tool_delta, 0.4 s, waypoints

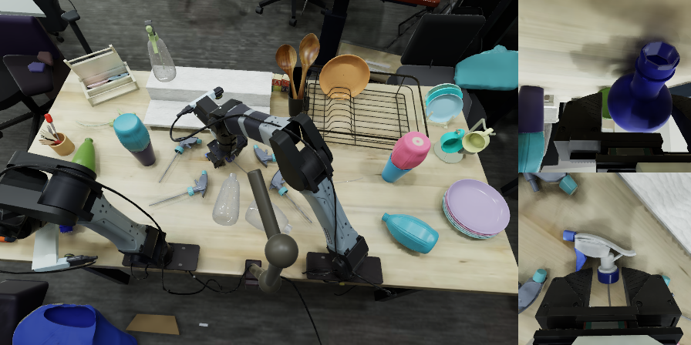R -91 831 528, -5 98 19, 77 -8 63, 45. L -557 815 363, -9 75 66, -99 2 -16, 93. Camera 849, 1 87 49, 100 -1 0

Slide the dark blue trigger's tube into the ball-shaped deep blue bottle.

R500501502501500500499 L502503502499501501500
